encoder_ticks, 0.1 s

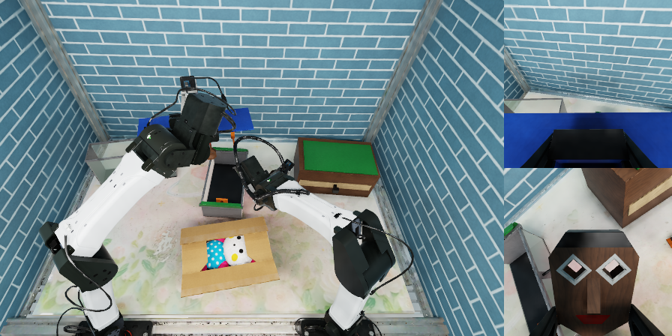R joints 38 98 77 -40 30 71, 381 -122 147, 62 -16 -77, -56 -78 -29, 61. L joints -46 106 131 -58 -52 -27, 401 78 427, 93 16 -34, 18 -98 0, 56. Camera -132 -48 875, 64 -2 -77, -1 -100 2
2475,3165,2927,1588,2394,2854,61,1520,3257,3541,1391,1455,1742,56

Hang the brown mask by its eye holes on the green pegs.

2526,3152,2940,1670,2465,2795,20,1520,3256,3544,1387,1457,1742,14
